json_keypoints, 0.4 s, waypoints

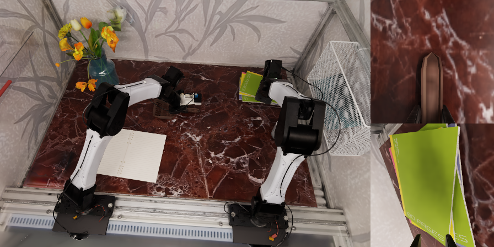R 510 -366 92, 59 -22 -77, -73 27 -63, 27. L 439 -22 19, 17 -49 -86, -98 -3 -17, 22. Camera -162 -43 860, 53 2 -85, 6 -100 2
{"right": {"points": [438.4, -340.3, 184.6, 526.7, -372.4, 106.4, 492.9, -360.1, 76.9]}, "left": {"points": [419.0, 36.2, 121.9, 418.1, -23.1, 15.4, 459.8, -21.8, 22.8]}}

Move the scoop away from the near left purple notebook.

{"right": {"points": [438.3, -340.2, 184.9, 526.3, -372.1, 106.2, 492.3, -359.9, 77.0]}, "left": {"points": [419.5, 33.5, 120.3, 424.3, -28.8, 17.0, 450.0, -28.6, 21.4]}}
